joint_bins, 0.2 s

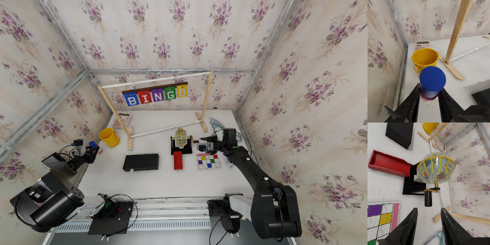R joints 1 73 41 -13 -44 -90, 315 -179 158, 49 71 -52, 71 2 70, 44. L joints 53 80 33 6 57 37, 300 470 136, 92 -16 -36, -18 -98 -2, 33. Camera -56 -60 791, 64 -2 -77, -2 -100 1

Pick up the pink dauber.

133 126 143 103 133 146 125 120 113 141 86 124 116 62
